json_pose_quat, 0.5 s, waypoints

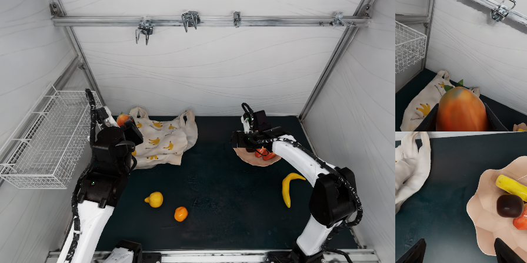R 437 -126 175, 55 26 -79, 14 -97 -22, 82. L 321 296 418, 97 17 -16, 22 -91 35, 49. Camera -128 74 902, 65 -1 -76, -1 -100 1
{"right": {"position": [0.437, -0.126, 0.175], "rotation": [0.125, -0.947, -0.032, -0.295], "gripper": 0.082}, "left": {"position": [0.321, 0.296, 0.418], "rotation": [0.063, 0.734, 0.202, 0.646], "gripper": 0.049}}

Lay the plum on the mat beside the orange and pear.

{"right": {"position": [0.459, -0.215, 0.130], "rotation": [-0.033, -0.952, -0.183, -0.242]}, "left": {"position": [0.332, 0.355, 0.467], "rotation": [-0.132, 0.721, 0.321, 0.599], "gripper": 0.042}}
